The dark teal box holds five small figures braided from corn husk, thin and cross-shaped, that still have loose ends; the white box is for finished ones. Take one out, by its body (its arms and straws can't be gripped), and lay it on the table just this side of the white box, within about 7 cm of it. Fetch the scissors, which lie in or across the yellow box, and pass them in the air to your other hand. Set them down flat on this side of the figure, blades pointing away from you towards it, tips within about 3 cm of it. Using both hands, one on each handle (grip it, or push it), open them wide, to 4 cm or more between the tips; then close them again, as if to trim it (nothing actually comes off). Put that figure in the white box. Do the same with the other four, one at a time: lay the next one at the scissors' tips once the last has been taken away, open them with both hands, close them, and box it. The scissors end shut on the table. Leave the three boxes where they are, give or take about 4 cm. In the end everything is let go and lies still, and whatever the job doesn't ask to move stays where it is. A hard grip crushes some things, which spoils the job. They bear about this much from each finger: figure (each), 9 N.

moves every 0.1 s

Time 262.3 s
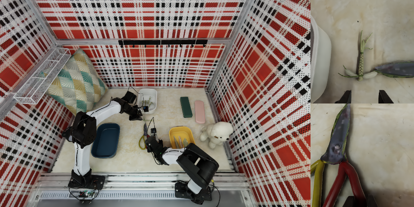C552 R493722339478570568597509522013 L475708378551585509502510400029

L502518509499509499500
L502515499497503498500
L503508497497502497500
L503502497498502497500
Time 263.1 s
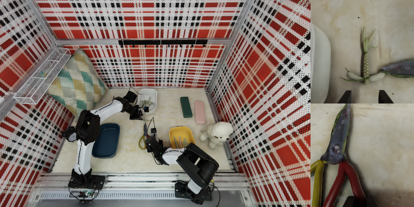C552 R493722339478570568597509522013 L475712379551586506497509400029

L501501498
L500501499
L498501500
L498501500
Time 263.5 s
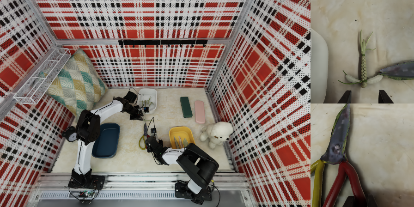C552 R493722339478570568597509522013 L476712378553585504496508400029

L498500500
hold
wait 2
R500500499500500500516 L506506503501498500500
R500500499500500500516 L514512506502497500500
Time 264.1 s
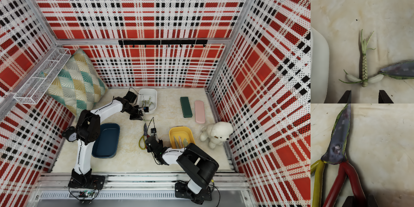C552 R493722339478570568597509522014 L475712379553585505496508400029

R501500499500500500514 L519518507502497500500
R503501500 L521523505
R498487503503501502500 L519521503501499501500
R494473507506501506500 L516516503
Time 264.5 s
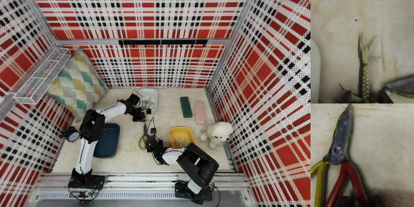C552 R492722339477570568597510522028 L480720379553585504497507400029

R492460509507501508500 L510510503502499501500
R490449512509501509500 L508507504502499501500
R499455504503500502528 L506510501500499502500
R509465497497500495528 L504514498499499502500
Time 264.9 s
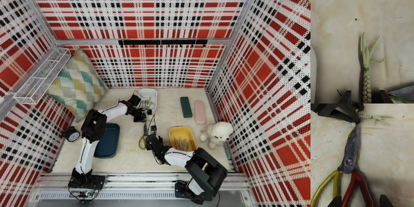C552 R491712340475566571597513522048 L481722380553584504497507400029

R520474491492500490515 L503522495497499503500
R526480488489500487500 L500529492495499505500
R518475497494500493500 L499529491495499505485
R506467505500501499500 L498528491495499505485
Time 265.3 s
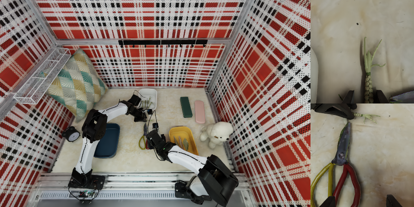C552 R497705338481574565598507521055 L482722380556583503496507400019

R499472508504500503500 L498520492497499506487
R496477508505500503500 L497513495499498506495
R497483507504500503500 L497509495499498506500
R496484507504500503500 L497506495500499505500
